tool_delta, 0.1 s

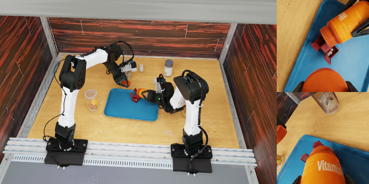R 53 1023 935, -66 37 65, 71 59 39, 54. L -65 971 971, 51 86 -5, 24 -20 -95, 53. Camera 1093, 0 73 68, 100 -1 0

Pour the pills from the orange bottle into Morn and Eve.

R507494501497496470489 L500500500500500500490
